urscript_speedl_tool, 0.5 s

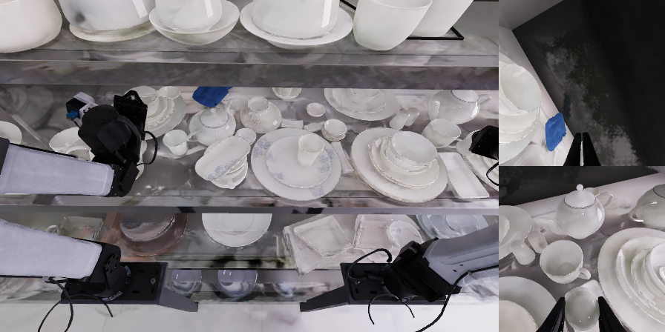R 615 420 395, 37 49 79, 90 0 -43, 33. L -286 354 466, -18 -6 98, 44 -90 2, 4. Camera 566, 1 81 58, 100 -1 0

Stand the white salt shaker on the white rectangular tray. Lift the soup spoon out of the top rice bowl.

speedl(in_tool([-0.050, 0.012, 0.054, -0.04, -0.14, 0.02]), a=5) # right
rq_move(185) # right
speedl(in_tool([-0.048, 0.026, -0.060, -0.04, -0.20, 0.00]), a=5) # left
rq_move(255) # left
